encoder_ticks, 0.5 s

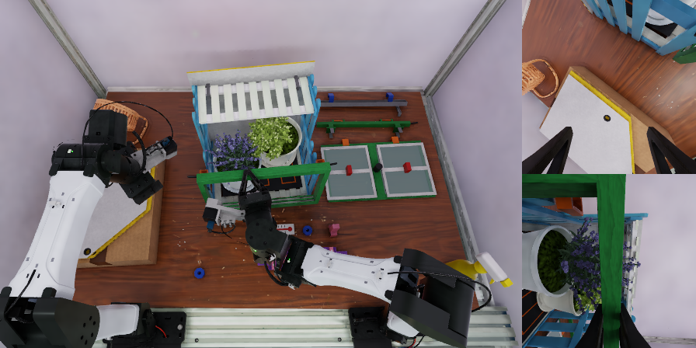R joints 64 97 51 41 53 -85, 308 39 226, 98 21 -5, 5 0 100, 16. L joints -1 85 82 -66 2 53, 331 287 195, 33 -5 -94, -78 -58 -24, 83. Camera 9 11 875, 42 0 -91, -2 -100 -1
2779,3154,2626,2520,2648,1081,16,2034,3018,2979,1292,2075,2647,83

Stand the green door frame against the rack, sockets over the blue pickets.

2776,3163,2626,2520,2637,1082,0,2034,3018,2979,1292,2075,2647,84
